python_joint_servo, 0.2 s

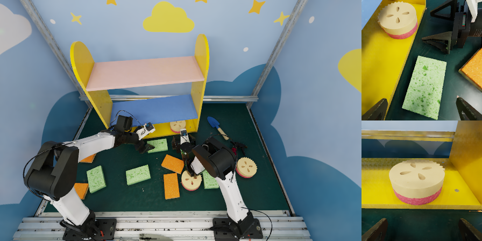R joints 35 132 47 69 23 5, 449 -80 24, 95 17 -25, 18 -98 3, 92. L joints -17 104 62 -11 31 38, 392 99 82, 33 -63 -70, -90 -44 -3, 91. Camera -51 -55 800, 63 -2 -78, -1 -100 2
right.servo_j([0.613, 2.296, 0.822, 1.197, 0.404, 0.090])
right.gripper.move(0.092)
left.servo_j([-0.298, 1.822, 1.078, -0.200, 0.545, 0.661])
left.gripper.move(0.091)

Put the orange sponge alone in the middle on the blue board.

right.servo_j([0.716, 1.964, 0.655, 0.907, 0.528, 0.186])
left.gripper.move(0.092)
